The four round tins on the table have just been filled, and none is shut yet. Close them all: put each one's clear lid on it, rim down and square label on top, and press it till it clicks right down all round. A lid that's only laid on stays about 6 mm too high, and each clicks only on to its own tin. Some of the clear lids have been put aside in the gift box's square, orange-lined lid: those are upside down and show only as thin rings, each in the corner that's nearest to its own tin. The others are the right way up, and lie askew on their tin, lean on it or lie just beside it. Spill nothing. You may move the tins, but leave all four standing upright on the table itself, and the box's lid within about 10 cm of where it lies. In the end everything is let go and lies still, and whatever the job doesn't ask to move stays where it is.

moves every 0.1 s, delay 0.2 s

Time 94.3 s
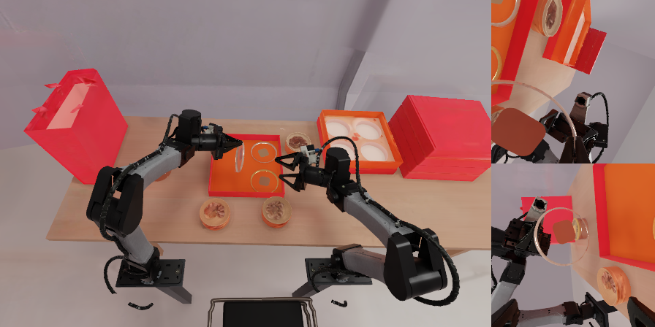C556 R532678364412527540526596492093 L504671387594525523516408536003

R476470509511504516500 L508472493509505489500
R487475507510504511500 L507478493507505492500
R490484505506504507500 L505482493506505494500
R491489504504503504500 L505486493505505495500
R489494503503502503500 L504488493505505496500
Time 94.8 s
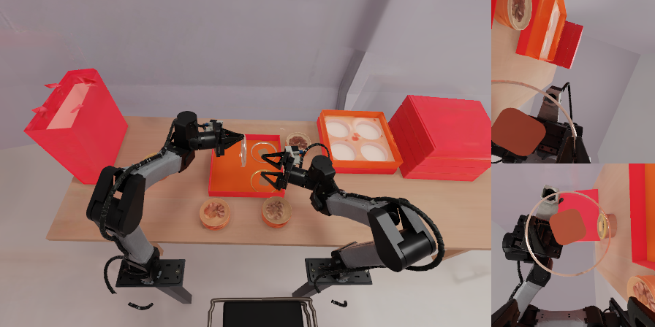C556 R520675365409508540507600496093 L505664388596511525503405531003

R489495504503502502500 L504489492504505497500
R490493505503503502500 L505490492504505497500
R490491504504503502500 L504490492504505497500
R490489505504502502500 L504490492504505497500
R491489506504502502500 L504490492504505497500
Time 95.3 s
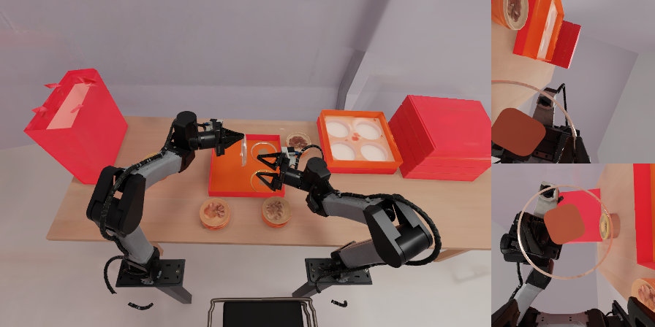C556 R516676365409508541506600495093 L505664388596510525502405531003

R494488507504502502500 L505489492504505497500
R497489505504502502500 L505489493504505497500
R498490505504502502500 L504490493504504497500
R498490504504501502500 L504491494503504497500
R498490504504501502500 L504491494503504498500
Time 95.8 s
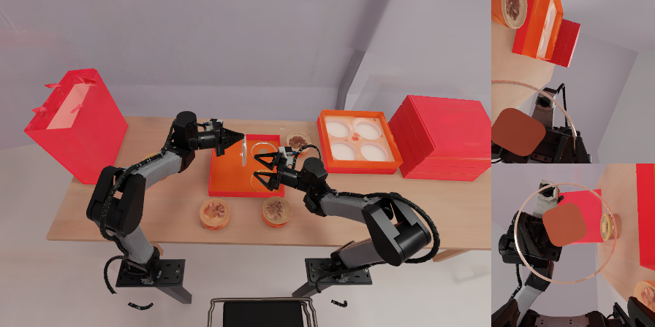C556 R514675365409508542506600496093 L506663388597509524502405530003

R498490504504501502500 L504492494503504498500
R498490504504501502500 L504493494503503498500
R498490504504501502500 L504493495503503498500
R498490504504501502500 L504492495503503498500
R498491503504501502500 L504492495503503498500
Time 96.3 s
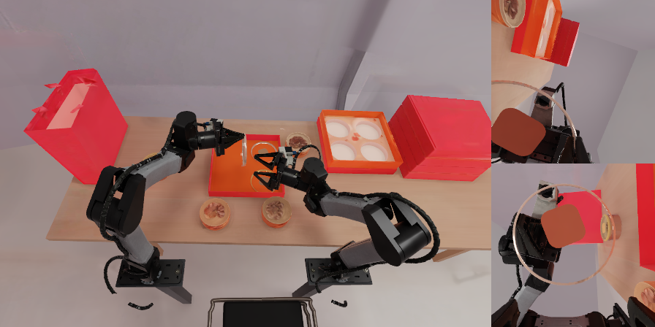C556 R514675365410507542506600496093 L506663388597509523502404530003

R498493502503501501500 L504492495503503498500
R499497501 L504492495503503498500
R499498500 L504492495503503498500
L504492495503503498500
L503493495503503498500
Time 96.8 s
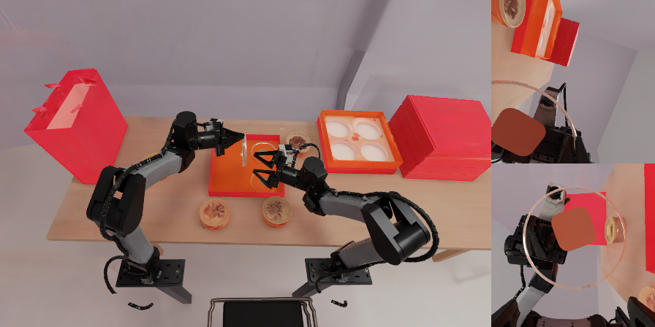C556 R514673366410505543505600499093 L506663387597509523502404529003

L502494497502502499500
L501496498
L500498499
L500497499
L500497499
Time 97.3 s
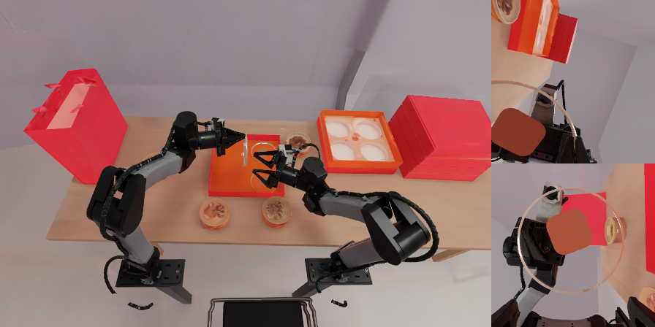C556 R514673366410505543505600499093 L507662386597507521501404528003

L500497499
L500497499
L500497499
L500497499
L500497499
R494499500498499501500 L500498500
R488498500496498501500 L500498500
R483497500494498501500 L500498500
R483502501491499501500 L500498500
R489509502490500500500 L500498500
R491512504490500499500 L500498500
R492512506490500499500 L500498500
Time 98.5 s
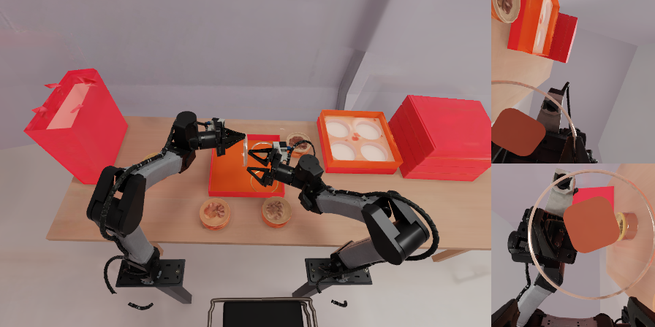C556 R508669365408502540502600500093 L507662386597507521501404528003

R492509505492500500500 L500498500
R495510506493500500500 L500498500
R497510507493501499500 L500498500
R498509507494501499500 L500498500
R499508508495501500500 L500498500
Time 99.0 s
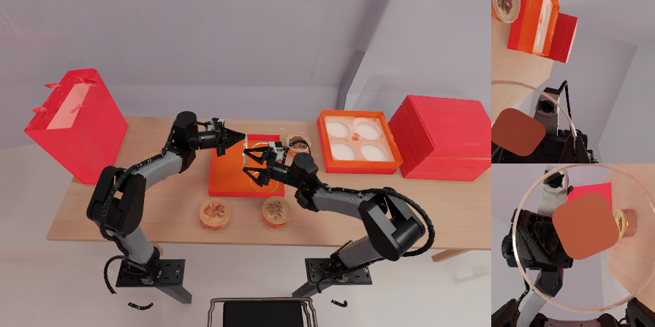C556 R505670366408505540503600494093 L507662386597507521501404528003

R500509510495500500500
R500509509496500500500
R501506507497500500500
R501504504
R502504504 L500498500
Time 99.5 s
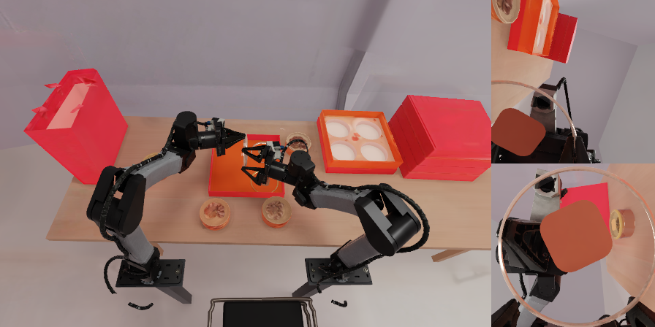C556 R504671368408506539504600492093 L507662386597507521501404527003

R502504504
R502505503
R502505504
R502505504
R502505504
R502505503
R502505504
R502504503
R502504503
R502503503
R502503503
R502503503
R502503503
R502503503
R502504503
R503504503
R502503502
R502502502
